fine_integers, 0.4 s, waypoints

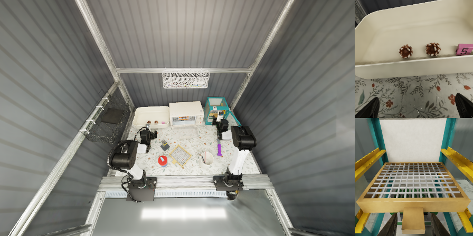R 519 -323 120, 99 -4 -15, -4 -100 0, 44. L 399 306 74, 90 11 -43, 6 -99 -11, 93. Camera -115 49 882, 63 0 -77, -1 -100 -1
51898,-32348,12006,23613,-492,20234,4350,39912,30610,7401,-25536,89,-15958,9280

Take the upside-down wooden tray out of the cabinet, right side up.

52140,-32338,11666,23753,-454,20114,4444,39917,30613,7410,-25534,86,-15962,9280
